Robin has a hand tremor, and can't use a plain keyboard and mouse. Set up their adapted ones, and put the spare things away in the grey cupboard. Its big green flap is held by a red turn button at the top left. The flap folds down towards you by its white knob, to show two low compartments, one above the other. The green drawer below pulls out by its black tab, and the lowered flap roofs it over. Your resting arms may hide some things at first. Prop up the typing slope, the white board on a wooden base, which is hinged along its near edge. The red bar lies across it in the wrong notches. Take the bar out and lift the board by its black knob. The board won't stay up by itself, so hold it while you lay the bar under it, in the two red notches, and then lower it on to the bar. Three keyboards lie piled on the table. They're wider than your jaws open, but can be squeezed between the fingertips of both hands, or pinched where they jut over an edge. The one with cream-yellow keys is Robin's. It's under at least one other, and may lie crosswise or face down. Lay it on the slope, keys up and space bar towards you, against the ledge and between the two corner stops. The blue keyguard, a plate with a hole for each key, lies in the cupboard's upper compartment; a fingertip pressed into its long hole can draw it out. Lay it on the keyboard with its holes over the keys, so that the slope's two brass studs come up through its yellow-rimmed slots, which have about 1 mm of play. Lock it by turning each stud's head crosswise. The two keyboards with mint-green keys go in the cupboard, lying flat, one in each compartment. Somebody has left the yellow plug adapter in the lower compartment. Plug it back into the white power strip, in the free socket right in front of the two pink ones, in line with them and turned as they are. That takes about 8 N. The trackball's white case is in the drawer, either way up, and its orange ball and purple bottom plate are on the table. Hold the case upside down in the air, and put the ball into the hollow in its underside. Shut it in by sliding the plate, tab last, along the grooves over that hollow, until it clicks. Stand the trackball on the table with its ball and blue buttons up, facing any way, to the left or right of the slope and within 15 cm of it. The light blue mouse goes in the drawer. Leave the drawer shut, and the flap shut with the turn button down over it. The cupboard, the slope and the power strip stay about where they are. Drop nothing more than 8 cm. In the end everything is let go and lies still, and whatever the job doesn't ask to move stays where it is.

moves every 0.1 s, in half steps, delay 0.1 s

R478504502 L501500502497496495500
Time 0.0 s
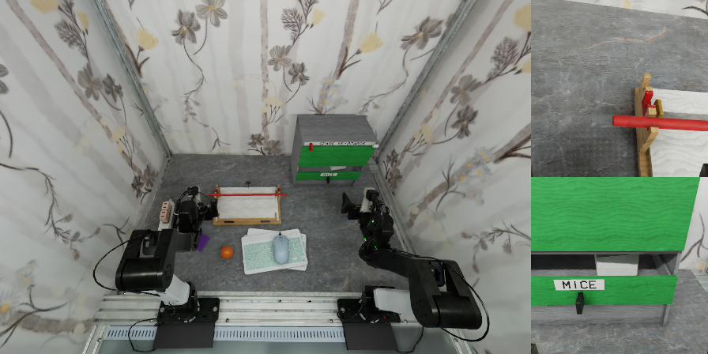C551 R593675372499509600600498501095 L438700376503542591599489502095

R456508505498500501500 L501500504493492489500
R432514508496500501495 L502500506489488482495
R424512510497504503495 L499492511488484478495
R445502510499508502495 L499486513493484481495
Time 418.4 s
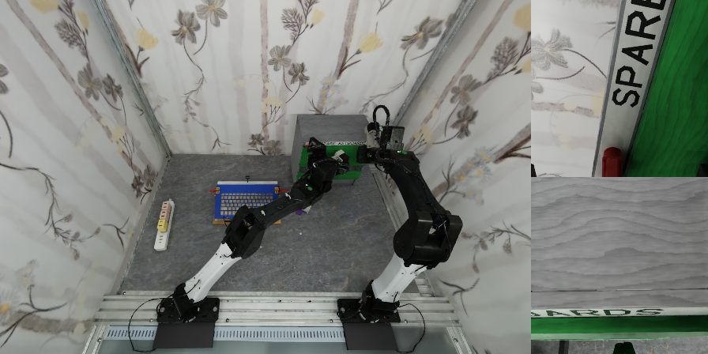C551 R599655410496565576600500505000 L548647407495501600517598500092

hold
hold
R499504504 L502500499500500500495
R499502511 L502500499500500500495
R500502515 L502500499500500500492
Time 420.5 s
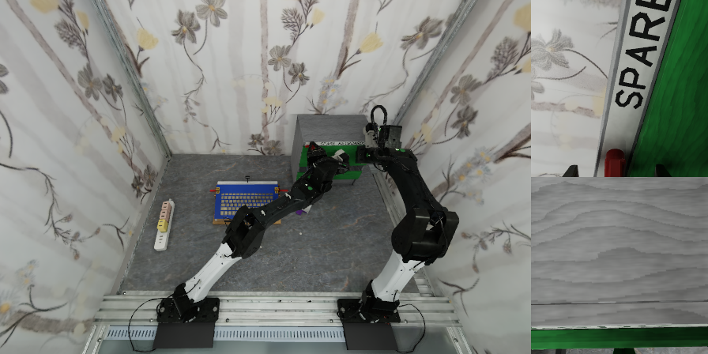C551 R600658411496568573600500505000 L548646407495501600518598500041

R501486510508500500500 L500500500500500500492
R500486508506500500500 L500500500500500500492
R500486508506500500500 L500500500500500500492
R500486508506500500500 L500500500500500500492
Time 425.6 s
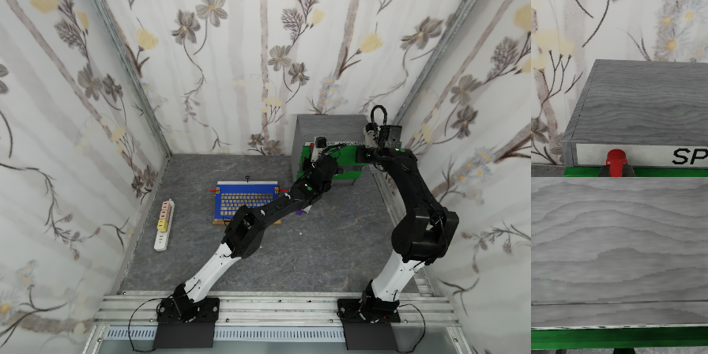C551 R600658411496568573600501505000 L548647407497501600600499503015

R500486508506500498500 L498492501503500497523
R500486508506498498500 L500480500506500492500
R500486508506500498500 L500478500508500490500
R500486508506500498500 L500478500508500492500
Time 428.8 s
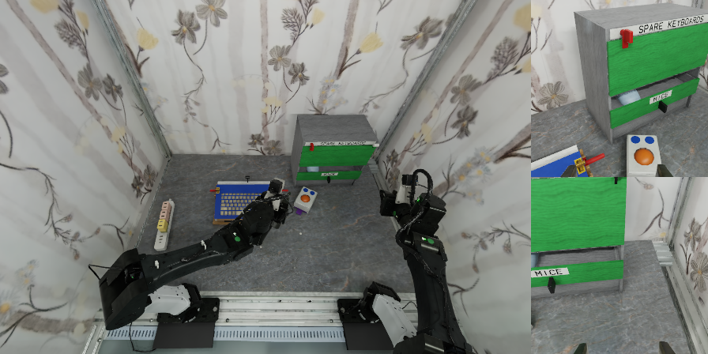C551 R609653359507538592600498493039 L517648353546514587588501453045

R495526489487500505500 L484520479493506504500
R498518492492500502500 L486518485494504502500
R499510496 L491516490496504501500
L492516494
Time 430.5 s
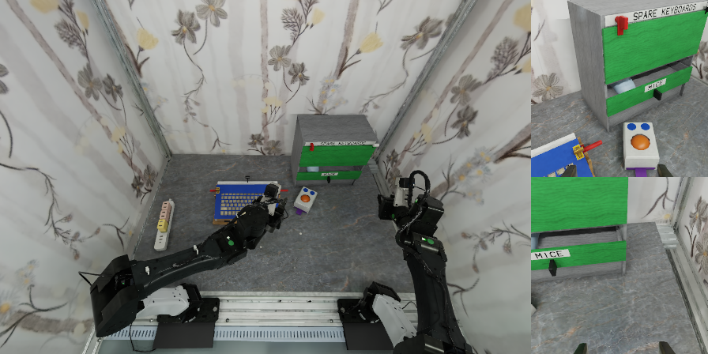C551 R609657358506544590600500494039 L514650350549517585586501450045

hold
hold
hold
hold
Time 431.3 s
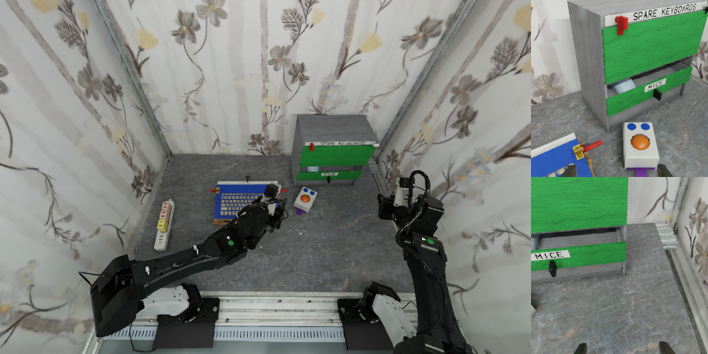C551 R609657358506543590600500494039 L514650350549517585586501450045

hold
hold
hold
hold
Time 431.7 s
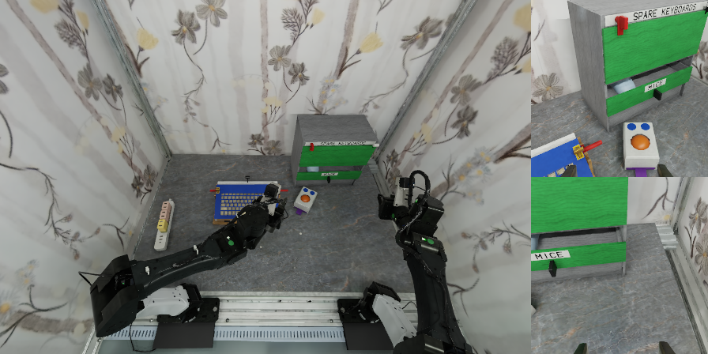C551 R609657358506543590600500494039 L514650350549517585586501450045

done
